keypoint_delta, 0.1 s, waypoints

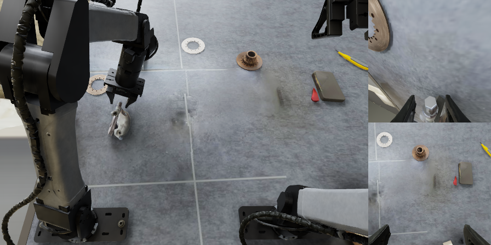R 285 242 323, 1 88 47, 100 0 -1, 93. L -185 525 370, -39 91 -17, 92 38 -8, 40. Camera 554, 1 87 50, 100 -1 0

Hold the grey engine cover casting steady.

R500500500 L499499500464485503539516496
